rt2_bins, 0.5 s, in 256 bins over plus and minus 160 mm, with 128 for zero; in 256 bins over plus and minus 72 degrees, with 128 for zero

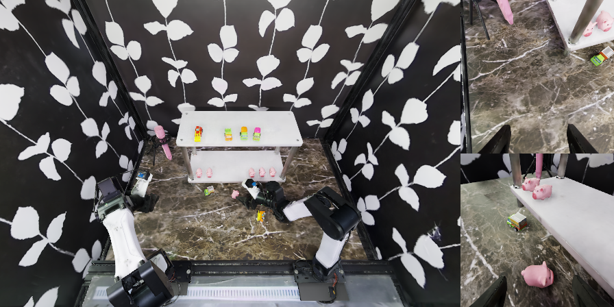R 321 -5 71, 47 81 -36, 86 -50 0, 68. L 245 379 179, 62 -16 -77, -24 -97 0, 57. Camera -110 60 906, 63 -1 -78, 0 -100 1

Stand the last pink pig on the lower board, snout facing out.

0 142 143 104 132 126 115 67 128 128 128 128 128 128 94
